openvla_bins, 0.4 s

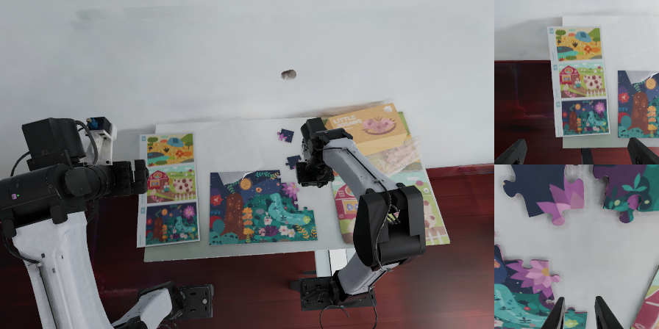R 194 59 826, 1 46 89, 100 -6 2, 29. L -269 23 571, -2 -6 100, 100 -6 2, 95. Camera 828, 0 -40 -92

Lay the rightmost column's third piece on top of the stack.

126 163 126 129 128 127 77 128 128 128 128 128 128 255
